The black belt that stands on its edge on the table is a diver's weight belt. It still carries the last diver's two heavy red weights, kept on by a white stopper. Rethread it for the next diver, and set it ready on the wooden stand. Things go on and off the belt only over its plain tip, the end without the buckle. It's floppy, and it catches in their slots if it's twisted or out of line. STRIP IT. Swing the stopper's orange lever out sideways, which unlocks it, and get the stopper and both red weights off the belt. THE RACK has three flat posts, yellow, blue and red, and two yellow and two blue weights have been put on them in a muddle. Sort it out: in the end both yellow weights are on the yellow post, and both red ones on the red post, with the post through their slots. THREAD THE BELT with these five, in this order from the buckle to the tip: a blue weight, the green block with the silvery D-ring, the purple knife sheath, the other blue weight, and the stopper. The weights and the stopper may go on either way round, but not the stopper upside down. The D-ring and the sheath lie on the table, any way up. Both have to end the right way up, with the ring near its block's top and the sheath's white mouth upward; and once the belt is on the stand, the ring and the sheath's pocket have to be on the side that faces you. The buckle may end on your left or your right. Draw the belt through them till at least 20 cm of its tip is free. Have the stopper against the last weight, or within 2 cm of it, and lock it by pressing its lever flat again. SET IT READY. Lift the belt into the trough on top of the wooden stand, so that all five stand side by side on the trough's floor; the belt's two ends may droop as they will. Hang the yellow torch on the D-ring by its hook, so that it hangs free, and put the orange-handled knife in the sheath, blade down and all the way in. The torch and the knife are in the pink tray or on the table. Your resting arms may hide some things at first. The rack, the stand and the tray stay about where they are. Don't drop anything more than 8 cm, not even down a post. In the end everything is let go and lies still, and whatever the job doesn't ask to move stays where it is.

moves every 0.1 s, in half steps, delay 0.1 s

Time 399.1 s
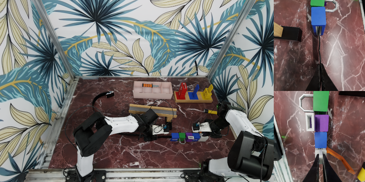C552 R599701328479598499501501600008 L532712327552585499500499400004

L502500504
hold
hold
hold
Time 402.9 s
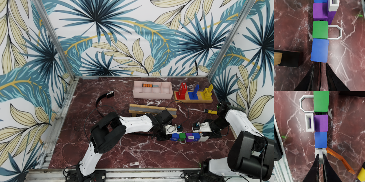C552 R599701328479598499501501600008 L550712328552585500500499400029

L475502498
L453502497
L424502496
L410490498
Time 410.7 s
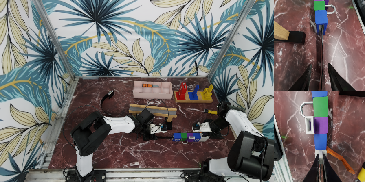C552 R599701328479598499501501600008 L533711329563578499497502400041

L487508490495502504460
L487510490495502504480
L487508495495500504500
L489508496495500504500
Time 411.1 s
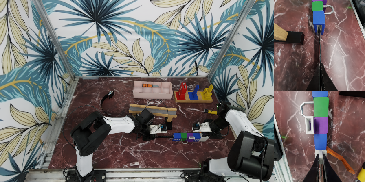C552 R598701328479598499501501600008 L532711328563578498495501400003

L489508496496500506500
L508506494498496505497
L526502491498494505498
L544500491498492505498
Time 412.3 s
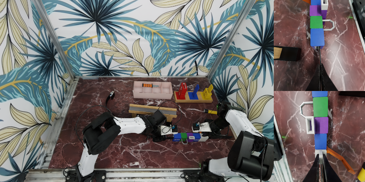C552 R598701328479598499501501600008 L546711326561579497497498400003

L548504509504494498497
L545504508504496498497
L536504508
L536504508
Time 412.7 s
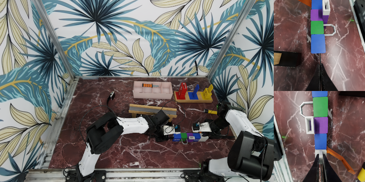C552 R598701328479598499501501600008 L550711326561579497498498400003

L538504507
L543504507
L542506506504496498497
L536506506
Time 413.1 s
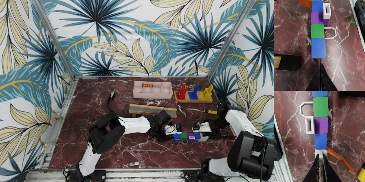C552 R598701328479598499501501600008 L552710326561580497498498400003

L529506507
L525506507
L525506507
L525506507
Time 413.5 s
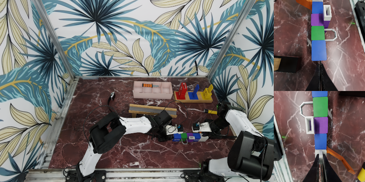C552 R598701328479598499501501600008 L554710327560580497499498400003

L522506506
L514506502
L506504504
L503504503
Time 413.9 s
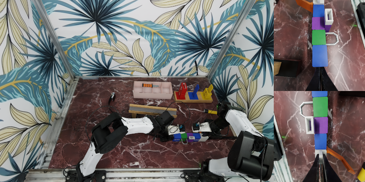C552 R598701328479598499501501600008 L556711327561579499500499400003

L501504502
L501504502
L501504502
L501504502
L501504502
L501504502
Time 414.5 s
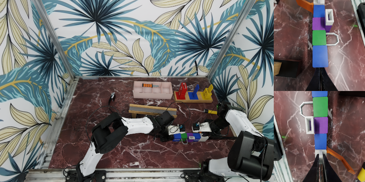C552 R598701328479598499501501600008 L556711327561579499500499400003

hold
hold
hold
hold
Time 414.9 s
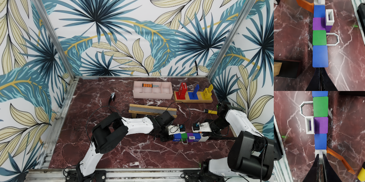C552 R599702328479598499501501600008 L556711327561579500500500400003

L500504500500500500521
L500504500500500500521
L500502500500500500518
R496500500 L500492496
R496500500 L500480496
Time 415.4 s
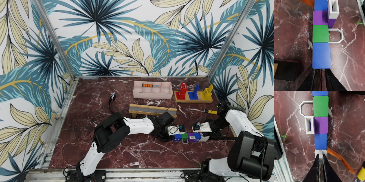C552 R599702328480598499501501600008 L556714328560580500500500400023

R496500500 L500480496
R496500500 L485482496
R496500500 L472484495
R496500500 L461486495
R496500500 L458486499
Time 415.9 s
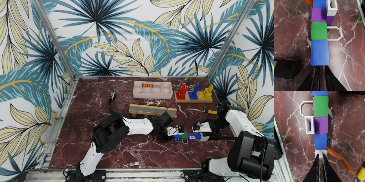C552 R599702328480598499501501600008 L554714326560580500500499400023

R496500500 L472484501
R496500500 L483484505
R496500500 L492484506
R496500500 L493486503
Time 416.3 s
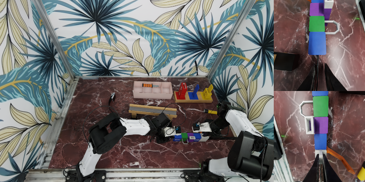C552 R599702328480598499501501600008 L551714326560580500500500400023

R496500500 L493488503499502498477
L494492501500502500477
L495498498498502501492
L497500497
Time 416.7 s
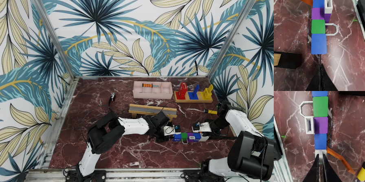C552 R599702329479598499501501600008 L551712327561579499500499400003

hold
hold
L508498499
L517498499
L524496500
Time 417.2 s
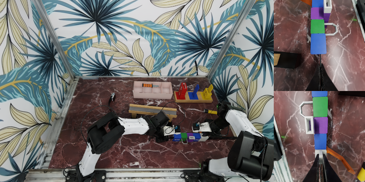C552 R598702329479598499501501600008 L550712326561579499499499400003

L523496503
L528498505
L532502503
L536506502
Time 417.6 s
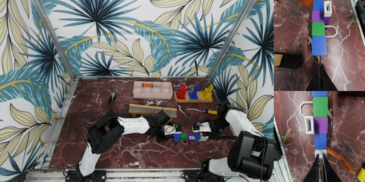C552 R598702329479598499501501600008 L551710327561579499499499400003

L538508503
L535508504
L530508504
L527508506
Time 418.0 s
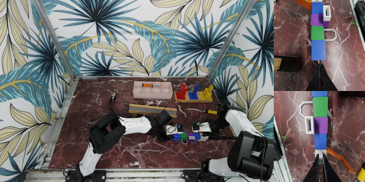C552 R598702329479598499501501600008 L553710327561580498498499400003

L524508505
L524508505
L524510505
L520508506
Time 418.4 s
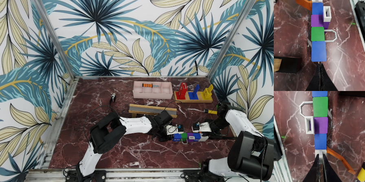C552 R598702329479598499501501600008 L554710327561580498498498400003

L513506505
L507502506
L504498505
L506496504
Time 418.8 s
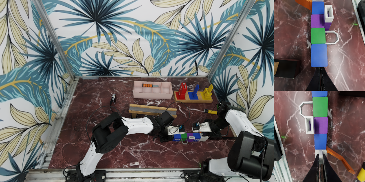C552 R598702329479598499501501600008 L556712327560580498499498400003

L506496504
L504496505
L504496505
L504496505
L504496505
L506496504
L506496504
L504496505
R502502499 L503496503
R500502500500498500520 L505496502
R500502500500498500520 L505498502
R501502502500498500515 L503498503
R504502505
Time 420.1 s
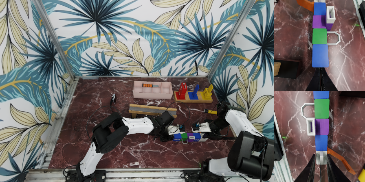C552 R598702328478598498501502600026 L557712328561579500500500400003

R504502505 L495500493
R504502505 L496500495
R505500511501500493540 L496500495
R506498519501500488540 L496500495
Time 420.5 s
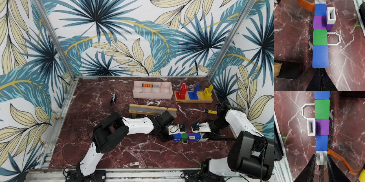C552 R598702328478598498501502600035 L557712328561579500500500400003

R507496525502500484540 L496500495
R511494530503502481528 L496500495
R515494528504504483519 L496500495
R516496530504504483505 L496500495
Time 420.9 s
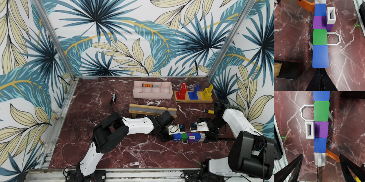C552 R597702329482598497498502600090 L557712328561579500500500400003

R516496530504504483500 L496500495
R516496530504504485500 L496500495
R516496532506504484500 L496500495
R516496532505504482500 L498500495
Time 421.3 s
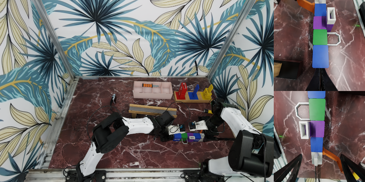C552 R597702331487599497498502600092 L557712328561579500500500400003

R514496531504504485500 L496500495
R514496527505504487500 L496500495
R514496522504504489500 L498500495
R513496520505504491500 L496500495
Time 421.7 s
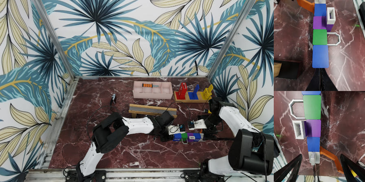C552 R597702333492600497499502600092 L557712328561579500500500400003

R513496519504504494500 L497500497
R513496519504504494500 L497500497
R509496516504502494500
R507498510
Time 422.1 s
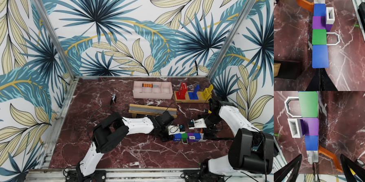C552 R598701335494600498500502600092 L557712327561579499500499400003

R504498505
hold
hold
hold
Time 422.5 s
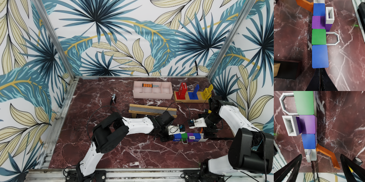C552 R599701336495600500500500600092 L556712327561579499499499400003

hold
R499510498
R502522499
R503532497501500502500
R504540494
R500542491
R504542494502498504500
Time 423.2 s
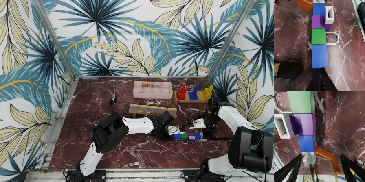C552 R599705336496600500500500600092 L556712327561579499499499400003

R501530493
R501520493
R498510490502498504488
R498510481499498503488
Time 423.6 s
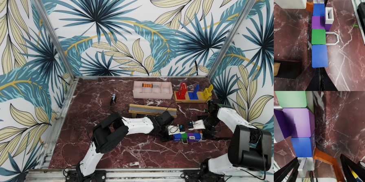C552 R600708336496600501501499600088 L556711327561579499499499400003

R498508477499498503481
R500506476500498504487
R501502478502498504483
R502502479502496504489
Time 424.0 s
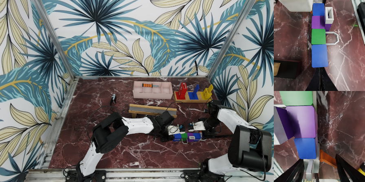C552 R600709334496600500502500600065 L556711327561579499499499400003

R498502481502496504485
R498502481501496502490
R499502478501496502487
R499502478501496502491
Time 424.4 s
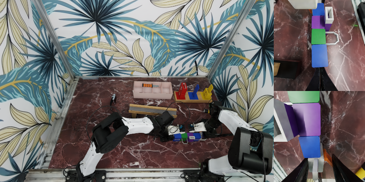C552 R601709333495600500501500600049 L556712327561579499499499400003

R499502478501498502488
R497502479501498502492
R498502481501498502460
R497502484501498502462
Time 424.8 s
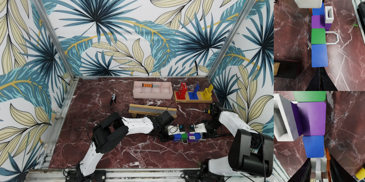C552 R601709331495600501501499600038 L556712327561579499499499400003

R498502486499498503463
R497502488499498503463
R497502488499498503464
R497502488
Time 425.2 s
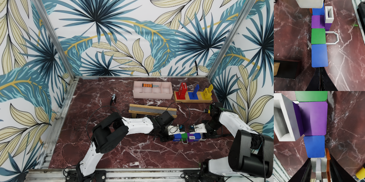C552 R601709331495600501501499600038 L556712327561579499499499400003

R497502488
R498502490
R497502493
R498502495
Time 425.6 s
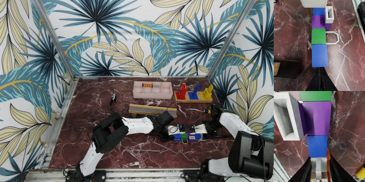C552 R601709330495600501500499600038 L556712327561579499500499400003

R498502495
R498502495
R498502495
R498502495
R498502495
R498502496
R498502496
R498502496
R498502496
R498502496
R498502496
R498502496
R498502496498500501515 L502500499500500500540
R498502496498500501516 L502500499500500500540
